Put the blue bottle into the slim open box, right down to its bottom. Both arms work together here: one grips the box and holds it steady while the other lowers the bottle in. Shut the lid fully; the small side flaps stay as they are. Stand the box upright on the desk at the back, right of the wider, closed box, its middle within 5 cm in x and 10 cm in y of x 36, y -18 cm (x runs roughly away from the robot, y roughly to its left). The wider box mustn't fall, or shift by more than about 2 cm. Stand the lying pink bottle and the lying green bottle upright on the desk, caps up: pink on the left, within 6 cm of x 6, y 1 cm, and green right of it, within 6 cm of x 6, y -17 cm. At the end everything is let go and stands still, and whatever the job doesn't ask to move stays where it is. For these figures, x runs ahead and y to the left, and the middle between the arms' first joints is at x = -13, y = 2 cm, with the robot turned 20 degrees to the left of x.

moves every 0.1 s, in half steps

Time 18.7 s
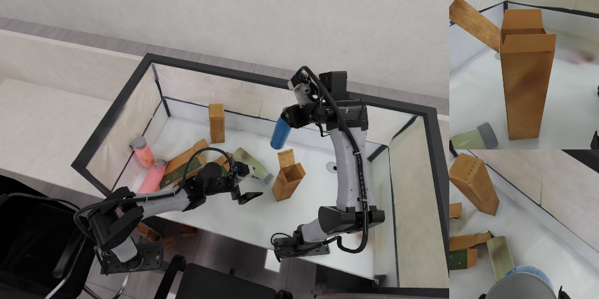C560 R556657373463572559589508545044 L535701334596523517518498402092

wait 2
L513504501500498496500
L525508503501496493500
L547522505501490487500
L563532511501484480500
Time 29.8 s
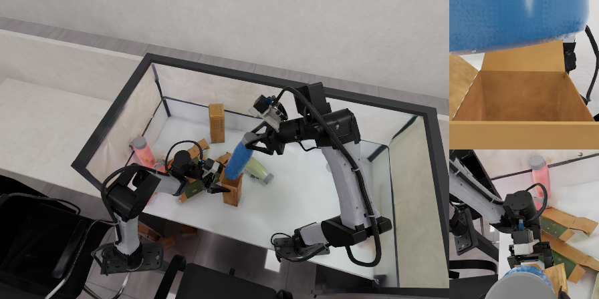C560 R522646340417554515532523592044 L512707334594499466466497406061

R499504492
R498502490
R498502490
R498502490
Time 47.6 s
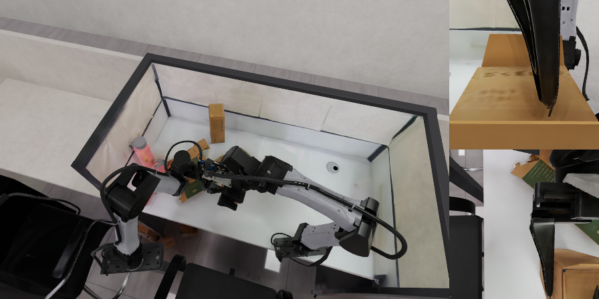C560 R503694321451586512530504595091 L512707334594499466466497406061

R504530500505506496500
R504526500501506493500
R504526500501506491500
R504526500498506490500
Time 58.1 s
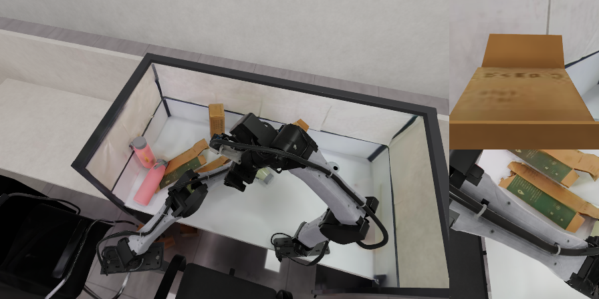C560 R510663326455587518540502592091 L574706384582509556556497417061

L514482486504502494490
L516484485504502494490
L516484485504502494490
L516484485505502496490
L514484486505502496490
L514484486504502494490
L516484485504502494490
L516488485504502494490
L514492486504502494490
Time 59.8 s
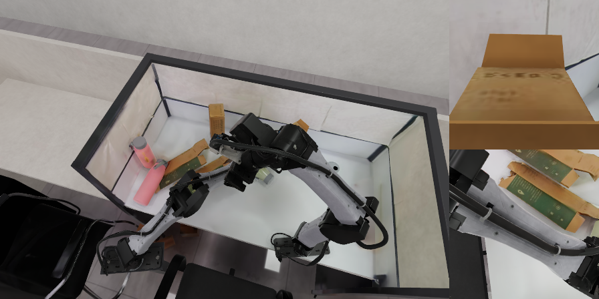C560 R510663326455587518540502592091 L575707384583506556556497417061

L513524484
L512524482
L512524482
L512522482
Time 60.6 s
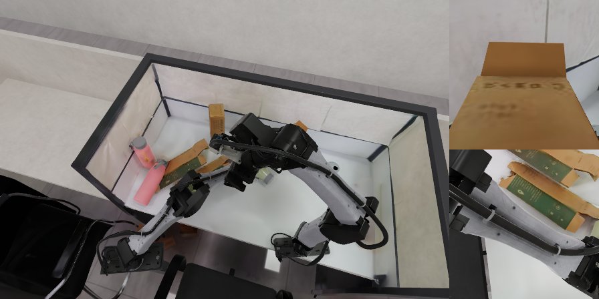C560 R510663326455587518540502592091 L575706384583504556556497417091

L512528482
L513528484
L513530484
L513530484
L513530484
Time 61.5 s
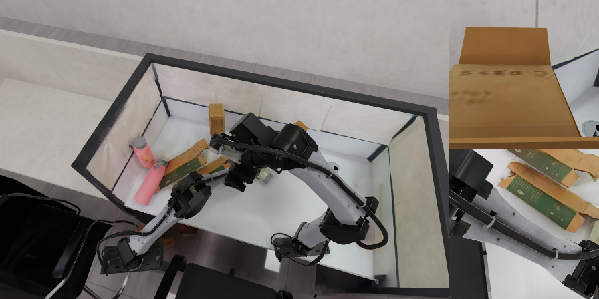C560 R510663326455587518540502592091 L576709382583504555555497417091

L500510500
L500510500
L500510500
L500510500
L500510500
L500510500
L500508500
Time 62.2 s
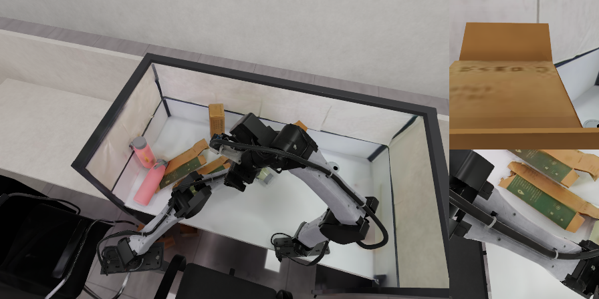C560 R510663326455587518540502592091 L576709382583504555555498417091

L499506498
hold
hold
hold
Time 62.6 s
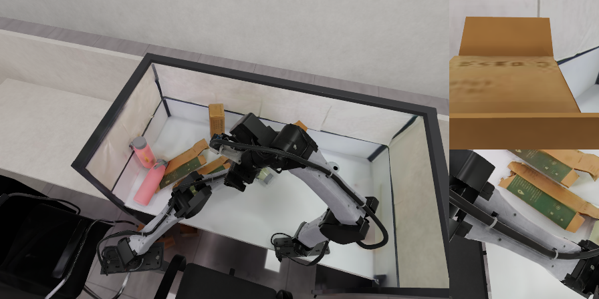C560 R510663326455587518540502592091 L576710382583505555555498417091

hold
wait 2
L502496499
L502496499
L493494494
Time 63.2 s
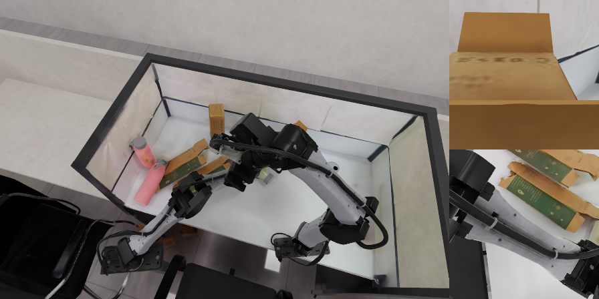C560 R510663326455587518540502592091 L576711382583505555555498417091

L485496489
L464492476
L447460465
L432424465500498496500
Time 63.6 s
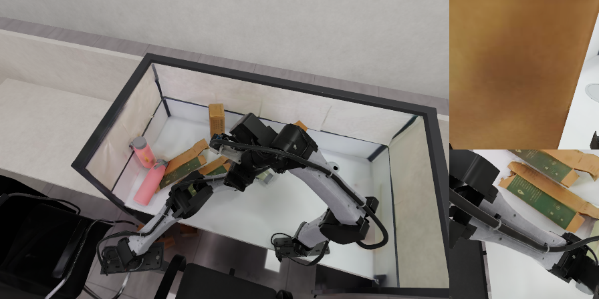C560 R510663326455587518540502592091 L569724377583513555556498417091

L425400470498496496500
L446398483501496493500
L439416494495494498500
L425442500487492505500
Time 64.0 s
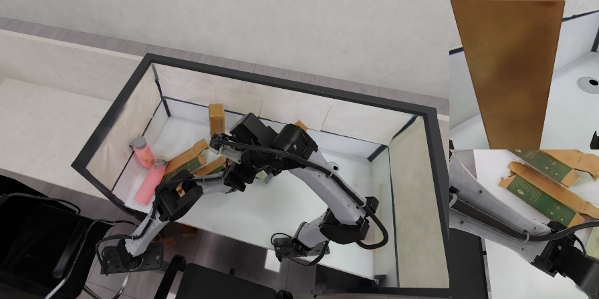C560 R510663326455587518540502592091 L560718371581519555556497417091

L416454502482490509500
L410442506483488507500
L405438511483488505500
L402442508483488507500
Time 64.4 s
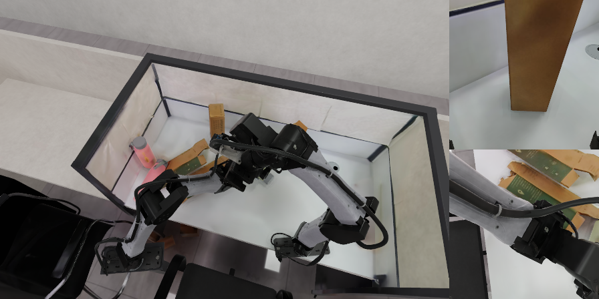C560 R510663326455587518540502592091 L546720369575536555560495420091

L430444509489490500500
L431448506489490500500
L422460499484490504500
L406462497481488508500
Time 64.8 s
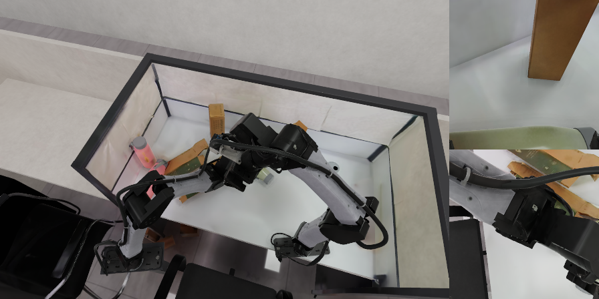C560 R510663326455587518540502592091 L534721367569548554564494424091

L427448506489490500500
L430448503489492500495
L422460495486492503495
L412466490483490507500
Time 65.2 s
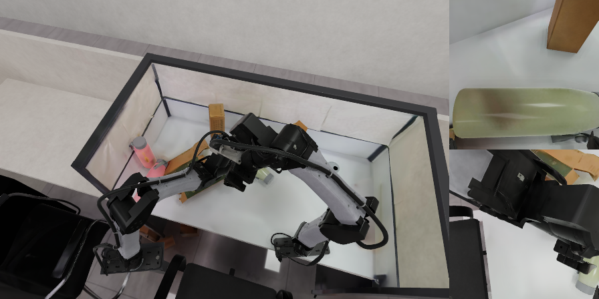C560 R510663326455587518540502592091 L522721365561559553569493428087

L432458497489492500500
L433456495489492500500
L425466490486492503500
L412470486483490505500
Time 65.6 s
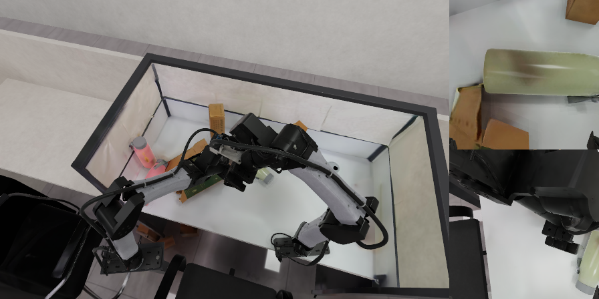C560 R510663326455587518540502592091 L510721363554568549572493431087

L432464493489492500500
R504508505 L433466490489492500500
R509516511499502498500 L427474484488492503500
R512524514 L413478482485490506500
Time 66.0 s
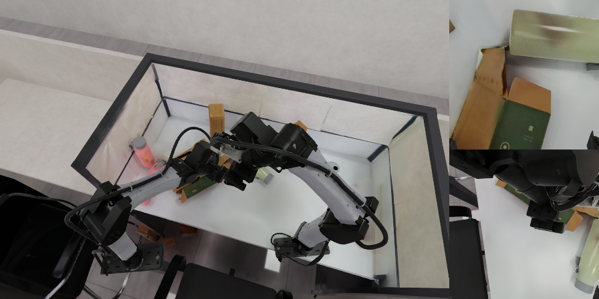C560 R511664327456588519542502591091 L498722359546576545576492436087

R511522511500502500500 L433470490490492502500
R519532516500504500500 L435470488493492503500
R527544524501506502500 L430476481489492505500
R533558528498506501500 L417480477488492507500
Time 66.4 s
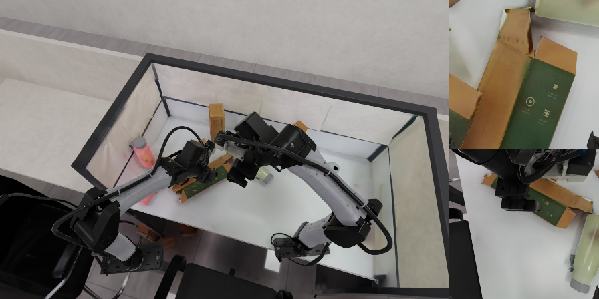C560 R514670332457588522546501589091 L486722356538584540580492441087

R526548517 L436476487493494503500
R526550515497502499495 L435478483493494503495
R527556519499502503495 L428482477489492505495
R534566525498506501500 L415484472488490507500
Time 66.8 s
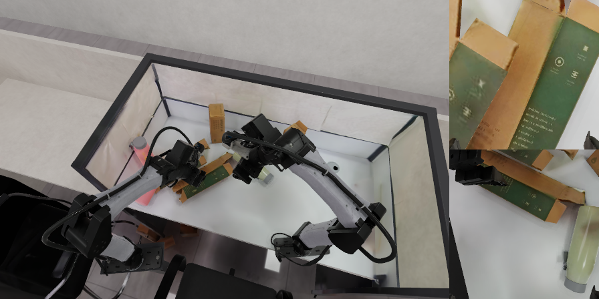C560 R519679338459588524551501586087 L474723352530589534583494445082

R528552515 L437480482493494503500
R526554515498502501500 L438480480493494505500
R527558519500504504500 L432484476490492506500
R533568523499506503500 L419486470489490509500
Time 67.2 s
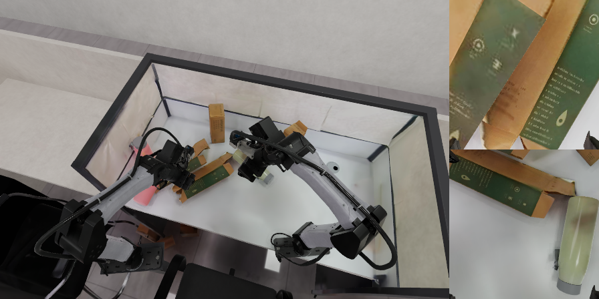C560 R524688343461588526556500583087 L462724347522594528586495449082

R527554513 L436482481493492505500
R527554513498502501495 L435484479494492507500
R528558517499502503495 L426486476493492509500
R534570521499504503500 L414488470489488511500
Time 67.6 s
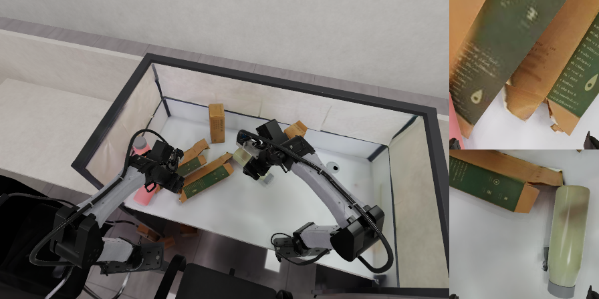C560 R529697348462588529560500580082 L451724342515597520588496453082

R526556511 L432486480495492509500
R525556509499502503500 L433488480496492510500
R525560514500502504500 L424490473493490514500
R533572517499506503500 L411492467489488515500
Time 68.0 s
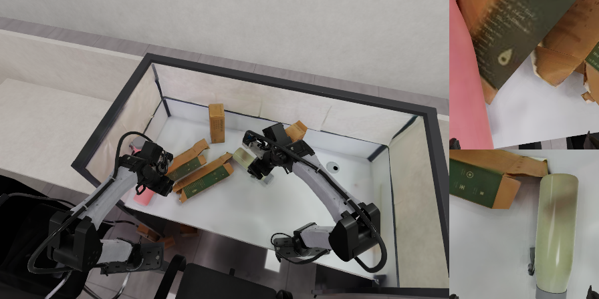C560 R534707353463588531564500577082 L440725338507599513590499457082

R525558509 L430488477494490513500
R522556506496502502500 L437488478496492510500
R520556507497502503500 L440490475496492510500
R522560506494502502500 L439490473494492511500
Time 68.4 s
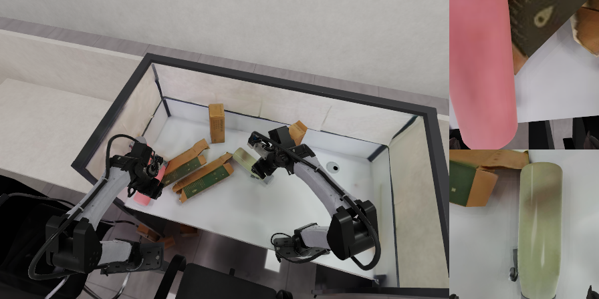C560 R539714357464587534568499573082 L431725334500600507592502461082

R518554501494500502500 L448490478496494510500
R513546499494498502500 L456490481497494508500
R509538496 L464488485499494507500
R507534495494498502500 L468488485500494504500
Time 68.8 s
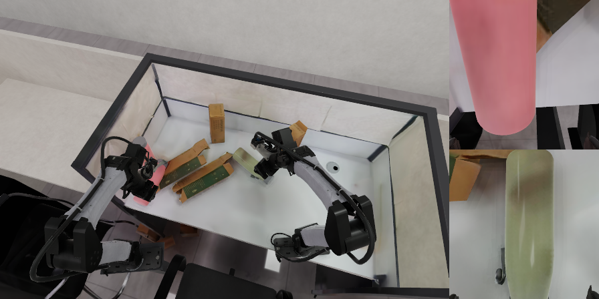C560 R542719359465587535569499572082 L425725331496600503593505462082

R504532494 L473488487502494504500
R504532494497498503500 L475488486502494504500
R506532493 L475488486500494504500
R506532493494500502500 L474488485500494504500
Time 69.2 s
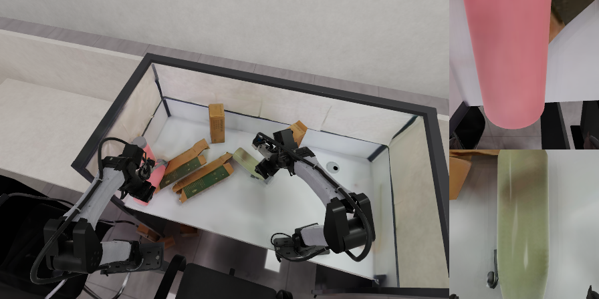C560 R543721360465587535570499571082 L422725330494600502593506463082

R503528490 L478488487502494504500
R500522489 L484488492
R499518487 L488488492
R499516487 L491488493
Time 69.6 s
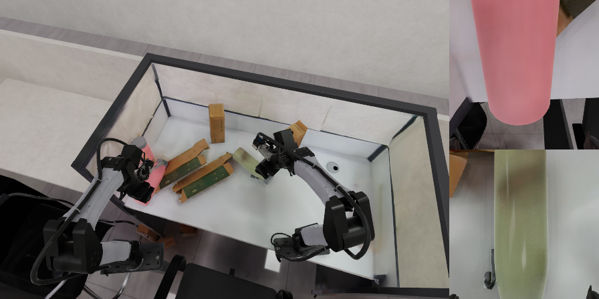C560 R544722360466587535570499571082 L421725330493600501593507463082

R499516487 L491488493
R498516490 L491488493
R497516488 L491488493
R497516488 L491488493
R497516488 L491488493
R497516488 L491488493
R497516488 L492490497
R498512490 L497496497
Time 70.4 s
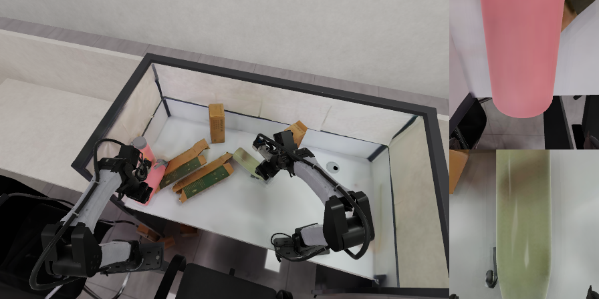C560 R543724359465587534570501571082 L420724329492600503593508465082

R498506494
hold
hold
hold
R499510503
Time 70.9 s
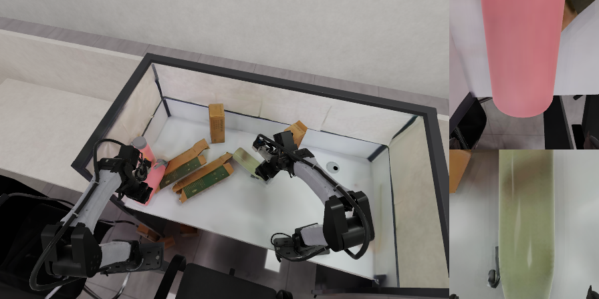C560 R543724359464587533570501571082 L420724329492600503593508465082

R496516506
R491532510
R486544514
R482554514
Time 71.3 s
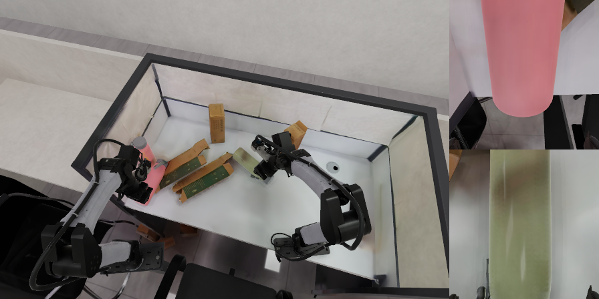C560 R542729362464587535570501571082 L420724329492600503593508465082

R481554512
R483540505
R483532505
R485528506
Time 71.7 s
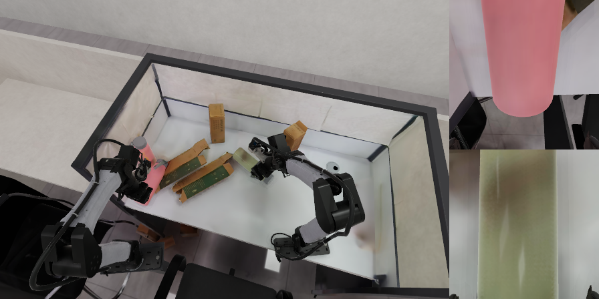C560 R540736365463587534570502572082 L420724329492600503593508465082

R485528506
R489524500
R490520502
R490518502
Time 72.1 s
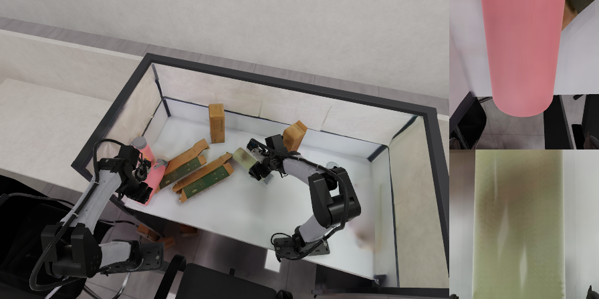C560 R538739366463587533570502572082 L420724329492600503593508465082

R491520504
R492518501
R494516500
R494514500
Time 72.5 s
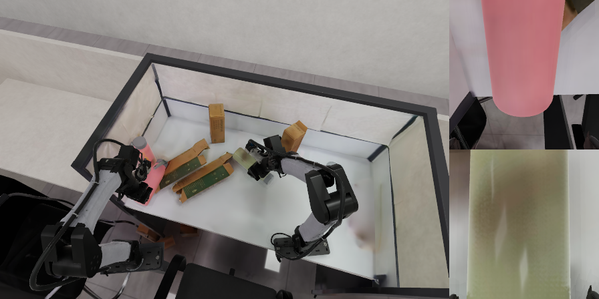C560 R537742367463587533570502572082 L420724329492600503593508465082

R496510500
R497508497
R497506499
R497504499
R497504497
R497504497
R497504497
R498504496
R499504498
R499504498
R497504499
R497504499
R499504498
R499504498
R497504499
R497504499
R497504499
R497504499
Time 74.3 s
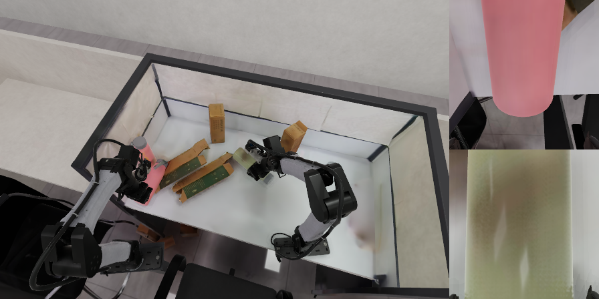C560 R537742367463587533570502572082 L420724329492600503593508465082

R499504498
hold
hold
hold
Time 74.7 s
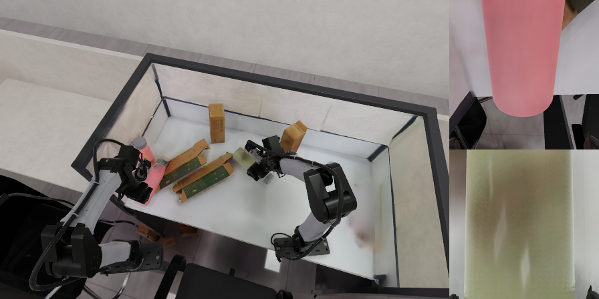C560 R537743367464587533570502571082 L420724329492600503593508465082

R499502498502500499460
R497500499500500500460
R499500498499500498460
R499500498499500498460
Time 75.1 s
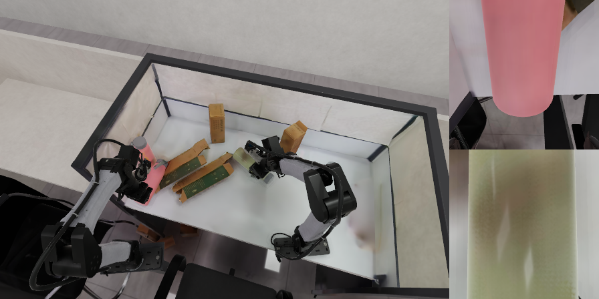C560 R537743367464587534570501571056 L420724329492600503593508465082

R499500498500500500460
R499500498500500500460
R503492497
R507482495
R513462495
R519440492501500497490
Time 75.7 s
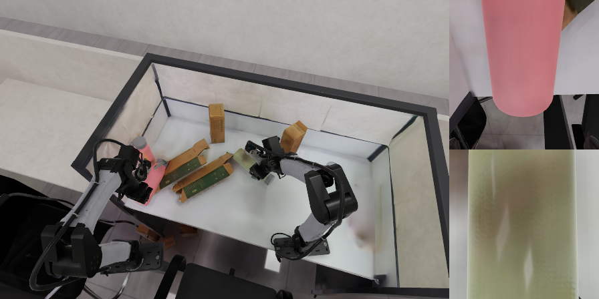C560 R538742364465589531570503571056 L420724329492600503593508465082

R519426492504494490490
R513416501510486483490
R510412503515480474490
R506414498518474469490
